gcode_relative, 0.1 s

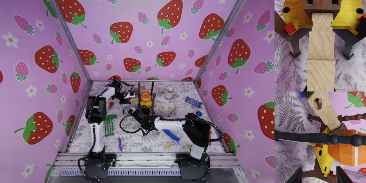R 329 10 122, 88 1 -48, 47 -23 85, 49. L 427 124 83, 4 -66 -75, -100 -3 -3, 22. Camera -124 55 882, 64 0 -77, 0 -100 -1

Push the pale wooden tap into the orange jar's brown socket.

T1 G91 G1 X0.0 Y0.0 Z0.0 A0.0 B0.0 C0.0 S50.1
T2 G91 G1 X0.5 Y-0.1 Z-0.4 A0.0 B0.2 C0.0 S0.0
